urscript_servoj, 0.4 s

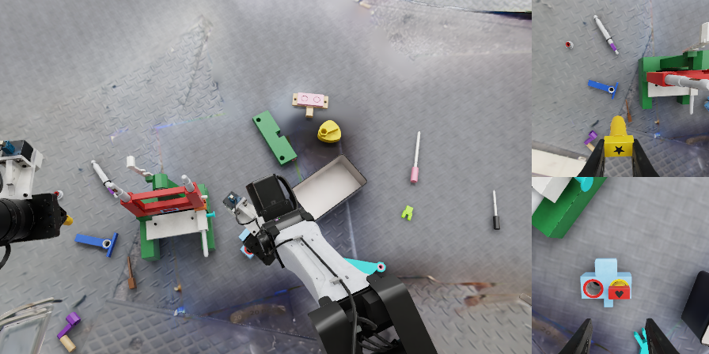R joints 7 101 49 -25 -6 -26, 322 -107 96, 21 13 -97, 56 -83 1, 50. L joints 12 110 105 -70 7 21, 417 233 282, 28 -6 -96, -17 -98 2, 25. Camera 165 -64 875, 34 -10 -93, -29 -96 0
servoj([0.1199, 1.7704, 0.8596, -0.4288, -0.1033, -0.4598]) # right
rq_move(121) # right
servoj([0.2063, 1.9139, 1.8265, -1.2174, 0.1268, 0.3619]) # left
rq_move(187) # left

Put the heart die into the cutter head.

servoj([0.2154, 1.9497, 1.8214, -1.1926, 0.1171, 0.3379]) # left
rq_move(255) # left
